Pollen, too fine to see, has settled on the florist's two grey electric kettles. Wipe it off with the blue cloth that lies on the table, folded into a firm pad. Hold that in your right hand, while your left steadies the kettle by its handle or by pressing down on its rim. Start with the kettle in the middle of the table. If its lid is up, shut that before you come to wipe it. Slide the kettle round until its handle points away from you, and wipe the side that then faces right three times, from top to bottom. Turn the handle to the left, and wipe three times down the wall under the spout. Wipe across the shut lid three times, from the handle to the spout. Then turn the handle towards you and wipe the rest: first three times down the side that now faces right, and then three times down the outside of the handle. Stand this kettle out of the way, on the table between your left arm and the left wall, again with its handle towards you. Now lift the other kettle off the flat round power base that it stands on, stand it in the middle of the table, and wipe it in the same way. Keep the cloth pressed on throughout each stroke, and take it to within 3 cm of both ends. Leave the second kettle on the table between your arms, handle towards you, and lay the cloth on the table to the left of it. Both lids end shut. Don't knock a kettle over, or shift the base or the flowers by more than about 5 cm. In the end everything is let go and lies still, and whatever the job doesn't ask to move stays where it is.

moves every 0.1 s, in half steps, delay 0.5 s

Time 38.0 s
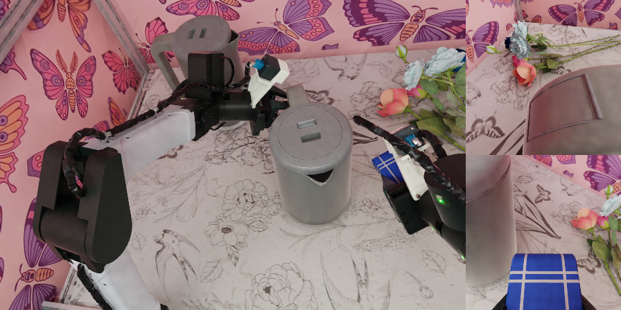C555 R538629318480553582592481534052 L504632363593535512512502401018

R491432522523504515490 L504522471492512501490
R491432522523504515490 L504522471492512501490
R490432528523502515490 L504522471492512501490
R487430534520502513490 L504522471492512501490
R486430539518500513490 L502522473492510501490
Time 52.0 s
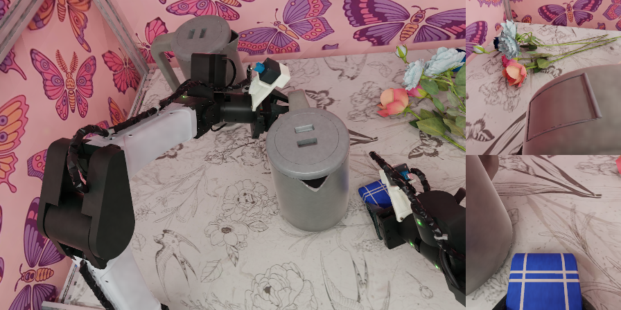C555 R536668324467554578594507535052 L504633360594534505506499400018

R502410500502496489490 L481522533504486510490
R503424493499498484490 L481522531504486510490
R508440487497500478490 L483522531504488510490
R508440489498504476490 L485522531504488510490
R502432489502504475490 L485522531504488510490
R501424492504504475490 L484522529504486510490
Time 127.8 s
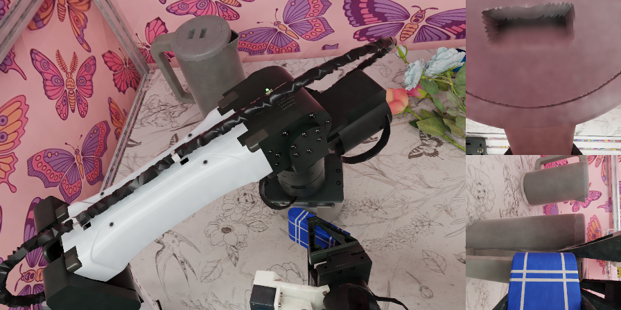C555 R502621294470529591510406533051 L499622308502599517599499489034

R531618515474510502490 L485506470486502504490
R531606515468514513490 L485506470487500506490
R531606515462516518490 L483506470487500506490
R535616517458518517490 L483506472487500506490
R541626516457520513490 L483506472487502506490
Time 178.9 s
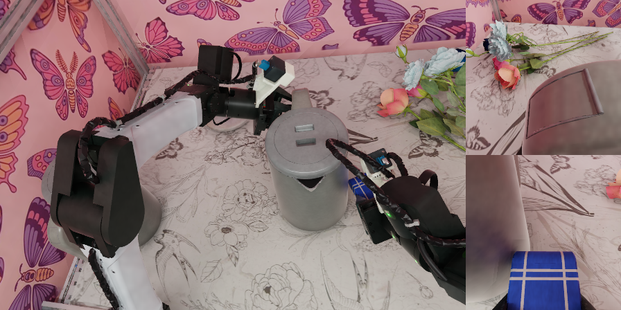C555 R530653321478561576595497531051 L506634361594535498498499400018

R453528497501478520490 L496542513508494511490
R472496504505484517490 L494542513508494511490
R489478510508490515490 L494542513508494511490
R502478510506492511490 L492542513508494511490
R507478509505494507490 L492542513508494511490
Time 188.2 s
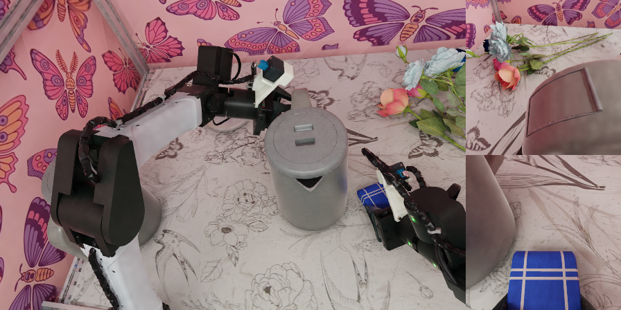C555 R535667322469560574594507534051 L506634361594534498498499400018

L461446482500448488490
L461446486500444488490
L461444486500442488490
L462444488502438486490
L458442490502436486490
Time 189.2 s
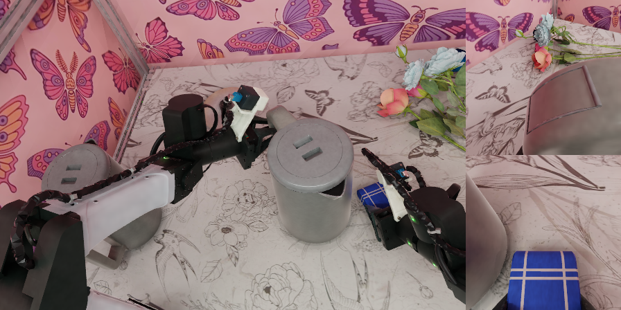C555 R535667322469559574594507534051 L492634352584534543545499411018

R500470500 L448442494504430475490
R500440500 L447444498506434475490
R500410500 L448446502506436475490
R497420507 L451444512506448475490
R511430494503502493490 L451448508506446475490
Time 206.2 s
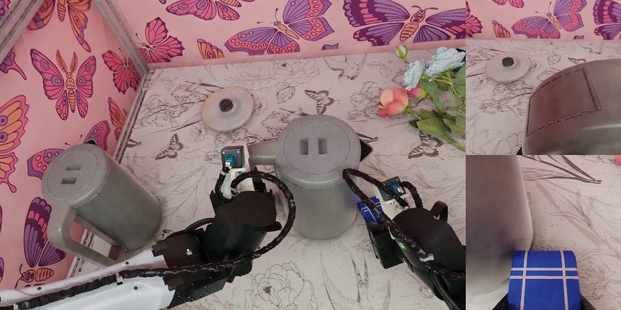C555 R534664313476562575595501530051 L476633330510534593599500490019

R544448509508502501490 L505528491490510514490
R528426500504492497490 L507528491490510514490
R513414492499482496490 L506528489490510514490
R508418485494478491490 L506528489490510514490
R507432479488476488490 L505526491492510513490
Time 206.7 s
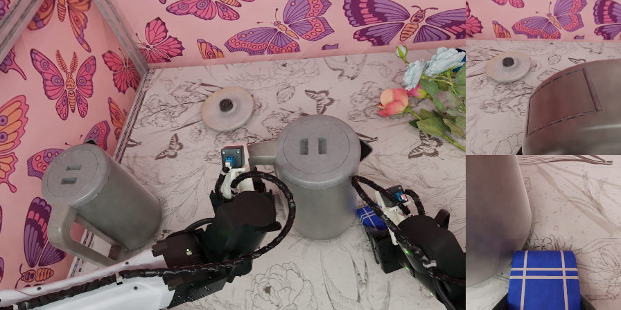C555 R535670313473561575595506530052 L476633330510534593599500490019

R507440470484474486490 L505528491490510514490
R505440471484474486490 L506528489490510514490
R503436469484474486490 L507528491490510514490
R501432469486474488490 L507528491490510514490
R497428470486472488490 L506526489490510514490
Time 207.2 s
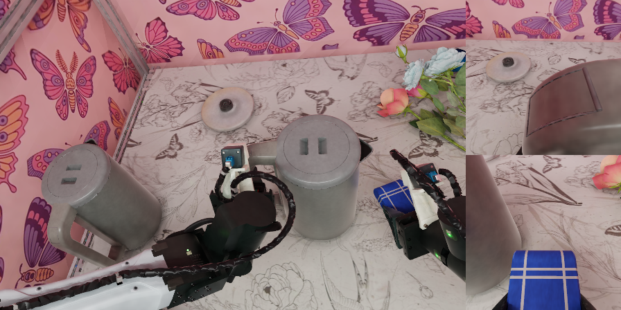C555 R541651314469554578594506533052 L476633330510534593599500490018

R493426471486472490490 L504526489492510511490
R489426471486472490490 L505526491492510511490
R482428475486470490490 L507528491490510514490
R476432477486468490490 L507528491490510514490
R473436480484468488490 L507528491490510514490
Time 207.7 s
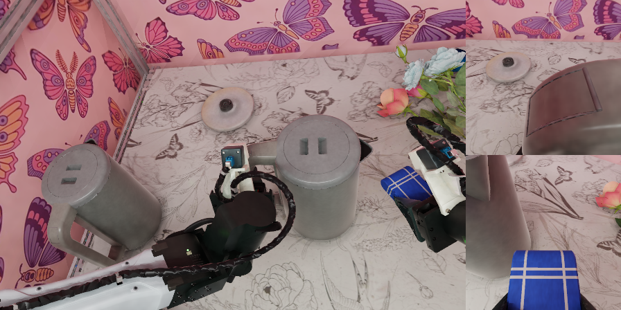C555 R542635312463559572589502545052 L476633330510534593599500490018

R462440488484466488490 L505526491492510511490
R450444494484464488490 L506526489492510511490
R445454497484464488490 L506526489492510511490
R431468501484462488490 L507528491490510514490
R424478506484462488490 L507528491490510514490
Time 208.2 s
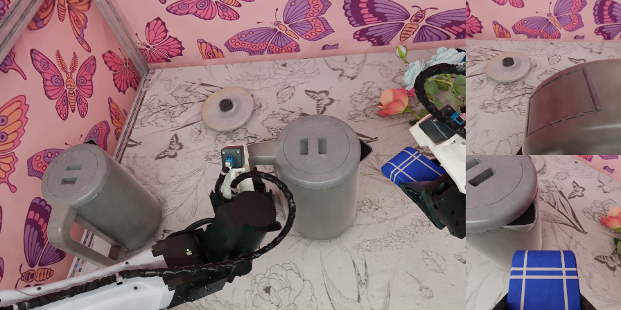C555 R540616310455562564581499559052 L476633330510534593599500490018

R419486513484462488490 L507528491490510514490
R418498517486464490490 L506526489492510511490
R418504519486466490490 L504526489492510511490
R422510516489470492490 L505526491492510511490
R441508509489478494490 L507528491490510514490
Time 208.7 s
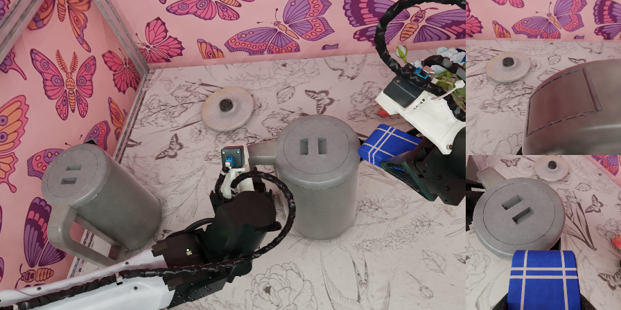C555 R530603313448568551568498573052 L476633330510534593599500490018

R452512504491480495490 L507528491490510514490
R458510503491482495490 L507528491490510514490
R456508505491484497490 L506526489492510511490
R458512505491486497490 L504526489492510511490
R464514500491488497490 L505526491492510513490
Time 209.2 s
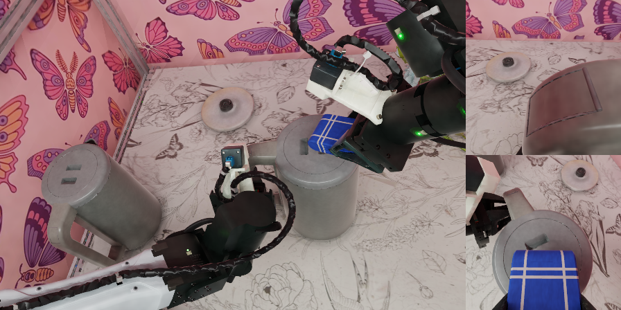C555 R515601320444574536553498585052 L476633330510534593599500490018

R469512499491488497490 L507528491490510514490
R471510498492490499490 L506528489490510514490
R473510498492490499490 L505528491490510514490
R473512496491490497490 L507526491492510511490
R473512496492490499490 L507528491490510514490
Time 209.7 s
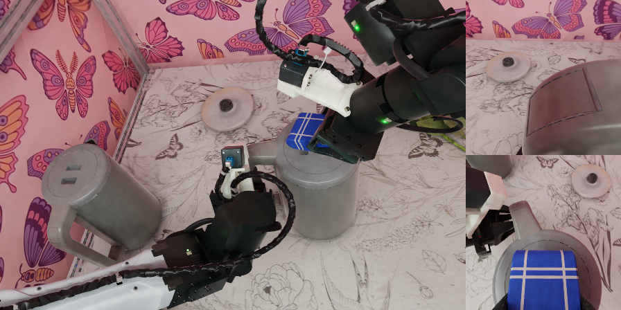C555 R508602323443576531546498589052 L476633330510534593599500490018

R479512493492490499490 L507528491490510514490
R485512492492492499490 L507526491492510513490
R487510492494494499490 L504526489492510511490
R489508492494496501490 L504526489492510511490
R489510492494496499490 L507528491490510514490
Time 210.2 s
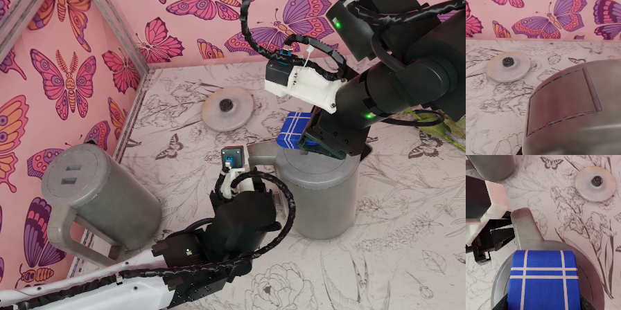C555 R504602325443577528542498591052 L476633330510534593599500490018

R489510492494496499490 L507528491490510514490
R489510492494496499490 L507528491490510514490
R489510492494496499490 L504526489492510511490
R489510494494496499490 L504526489492510511490
R491508495494496501490 L507526491490510514490
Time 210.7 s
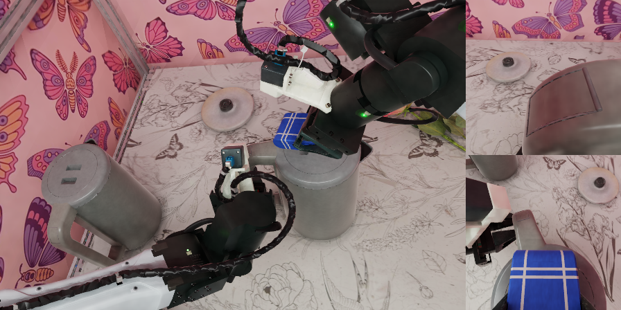C555 R503603325443578527541499591051 L476633330510534593599500490019

R493506497 L507528491490510514490
R497502496 L507528491490510514490
R497502496 L506526489492510511490
R497502496 L504526489492510511490
R498502498 L505526491492510511490
R498502498 L505528491490510514490
R498502498 L507528491490510514490
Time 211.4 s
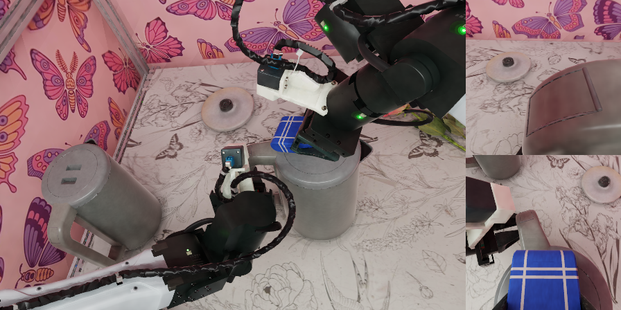C555 R502604324443578525540500592052 L476633330510534593599500490019

R498502498 L507528491490510514490
R498502498 L507528491490510514490
L505526491492510511490
L506526489492510511490
L506526489492510511490
L507528491490510514490
L507528491490510514490
R503530493497502496490 L497520492493504509490
R504560487495502493490 L487512496499500506490
R504556487495502493490 L487514496497500507490
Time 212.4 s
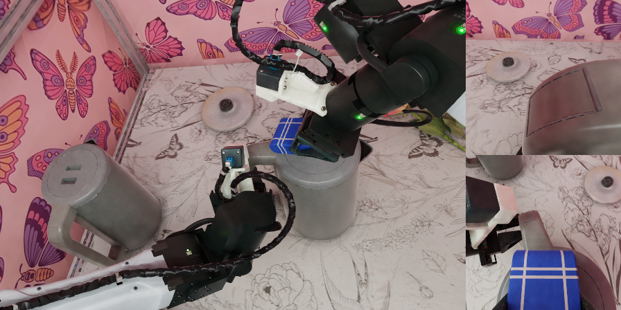C555 R501604324442578524539501592052 L476633330510534593599500490019

R518542485496502490490 L489512496497500507490
R535560480487506482490 L491512495497500509490
R565558476485506480490 L493512495497500509490
R593556473482506478490 L491512495497500507490
R588554470480506479490 L491512497497500509490
R600550468480508477490 L491512497497500509490
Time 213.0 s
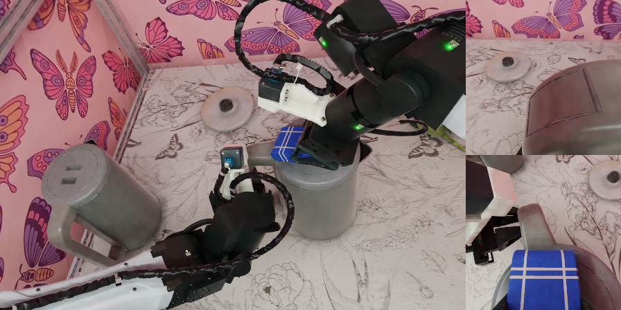C555 R501609323442578522539502592051 L476634330510534593599499489018

R606548465480508477490 L491512497497500507490
R616546463480508479490 L491512495497500507490
R622544462480508479490 L493512495497500509490
R601542462481506481490 L493512495497500507490
R579542463481502483490 L491512497497500507490
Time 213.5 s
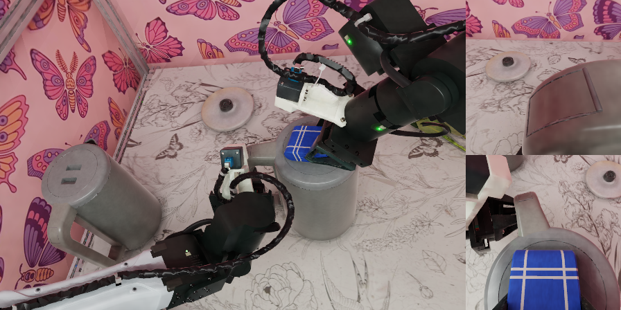C555 R508609323441577523538501593051 L476634330510534593599499489018

R544512469488500490490 L491512497497500509490
R519484477495498497490 L491512497497500509490
R505462481500496500490 L491512495497500507490
R472460490 L491512495497500507490
R441468499 L491512495497500509490
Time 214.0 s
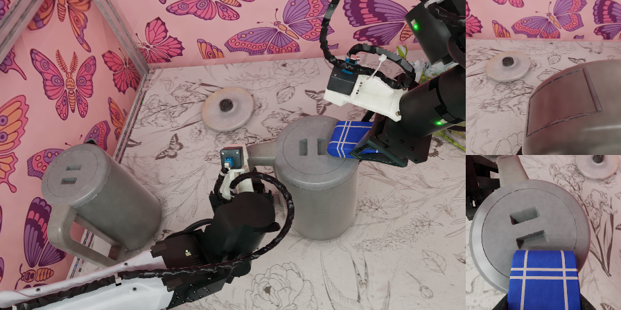C555 R523609322443578524540501592051 L476634330510534593599499489018

R421490500 L491512497497500509490
R441504501493504497490 L491514497497500509490
R448516506493510495490 L491514497497500509490
R447520508497512496490 L491512495497500507490
R428522516499510496490 L491512495497500507490
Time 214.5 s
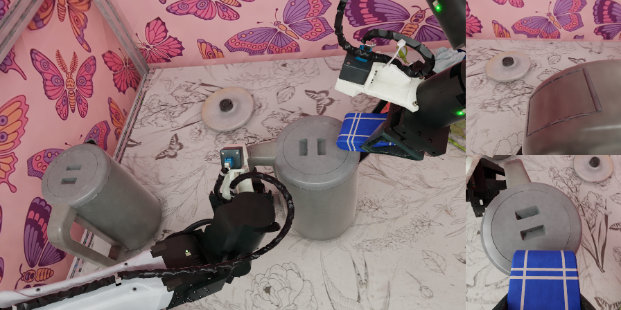C555 R524602321441577525538499592051 L476634330510534593599499489018

R444518515502508498490 L491512495497500509490
R464532518501510496490 L491512497497500509490
R484546517501512494490 L491512497497500509490
R505562507496512488490 L491512497497500507490
R524572496489512483490 L491512495497500509490
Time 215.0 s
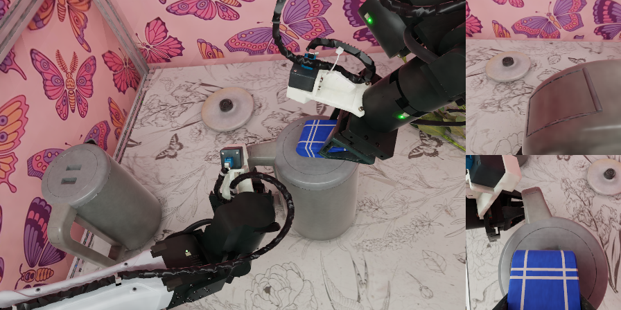C555 R509604320441578520536503593051 L476634330510534593599499489018

R559564489487512482490 L493512495497500509490
R589560484485512480490 L493512495497500509490
R584560479482510478490 L491512497497500509490
R602554478480510475490 L491512497497500509490
R609552471480508475490 L491512497497500509490
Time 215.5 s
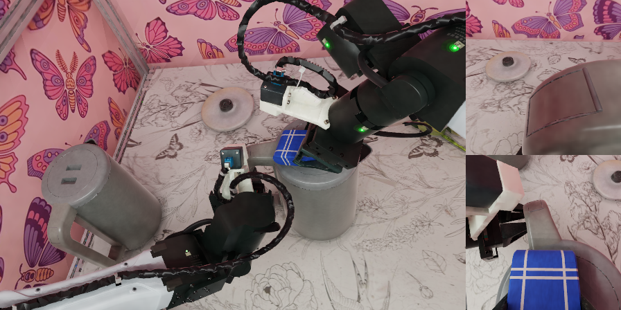C555 R502609322441578521536502593051 L476634330510534593599499489018

R620550467480508477490 L491512497497500507490
R626548462480508479490 L491512497497500509490
R603546459480506479490 L491512495497500509490
R579544461481504481490 L493512495497502509490
R544516469486500488490 L491512495497500509490
